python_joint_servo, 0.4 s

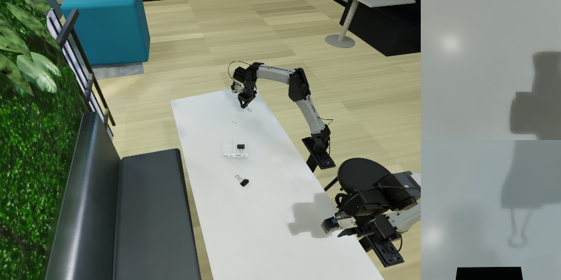R joints -51 133 123 -74 0 4, 301 -598 84, 6 -8 -99, -82 -57 -1, 38. L joints -2 74 76 -74 -2 -6, 262 226 204, 30 2 -95, 7 -100 0, 26. Camera 727 422 979, -14 -66 -74, -98 22 -1
right.servo_j([-0.887, 2.313, 2.145, -1.299, -0.002, 0.077])
right.gripper.move(0.038)
left.servo_j([-0.036, 1.288, 1.319, -1.300, -0.031, -0.100])
left.gripper.move(0.026)

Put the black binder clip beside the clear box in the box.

right.servo_j([-0.674, 2.032, 1.779, -1.154, -0.013, 0.629])
right.gripper.move(0.033)
